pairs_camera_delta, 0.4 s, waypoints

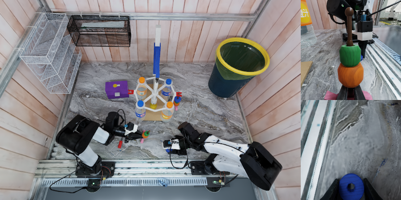R 108 277 920, -65 44 62, -11 -86 50, 35. L -42 194 889, 98 22 5, -16 85 -51, 8. Camera 947, 1 -50 -86

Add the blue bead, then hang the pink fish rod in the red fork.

R: position x=+1 y=-1 z=+1 rotation rx=+0.4 ry=+0.7 rz=+0.2 grip=-6 | L: position x=+0 y=+0 z=+0 grip=-8
